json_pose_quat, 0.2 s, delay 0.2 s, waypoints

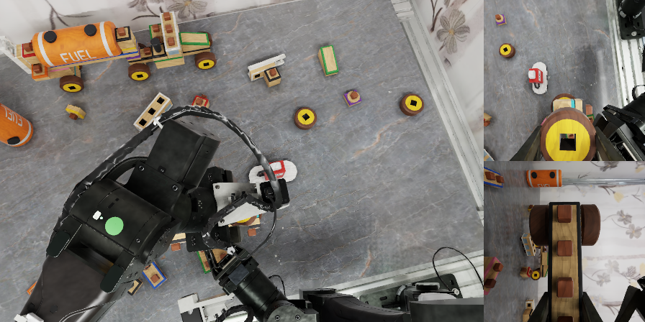R 203 57 173, 86 52 0, 0 0 100, 31. L 227 -2 242, -2 -52 -85, -100 8 -2, 51. Camera 162 7 759, 26 -6 -96, -22 -98 0
{"right": {"position": [0.203, 0.057, 0.173], "rotation": [0.349, 0.346, 0.615, 0.617], "gripper": 0.031}, "left": {"position": [0.227, -0.002, 0.242], "rotation": [0.193, 0.650, -0.709, 0.192], "gripper": 0.051}}

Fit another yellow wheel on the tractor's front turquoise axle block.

{"right": {"position": [0.203, 0.057, 0.174], "rotation": [0.348, 0.347, 0.617, 0.614], "gripper": 0.000}, "left": {"position": [0.232, -0.015, 0.223], "rotation": [0.183, 0.660, -0.704, 0.186], "gripper": 0.010}}
